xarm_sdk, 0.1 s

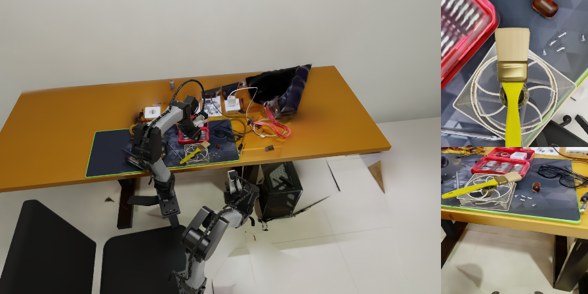R 277 123 127, -1 95 -32, 100 0 -2, 24. L 203 426 144, 24 12 -96, 44 -90 0, 48. Camera 24 -494 1152, 21 62 -76, 94 -33 0
right.set_servo_cartesian([276.6, 123.1, 127.3, -176.2, -71.1, 86.5])
right.set_gripper_position(216)
left.set_servo_cartesian([202.7, 426.5, 144.4, -179.9, -15.4, 26.2])
left.set_gripper_position(436)

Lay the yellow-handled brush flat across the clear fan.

right.set_servo_cartesian([276.7, 123.3, 127.6, -176.5, -71.1, 86.8])
right.set_gripper_position(220)
left.set_servo_cartesian([202.9, 426.7, 146.5, -180.1, -15.2, 26.3])
left.set_gripper_position(442)
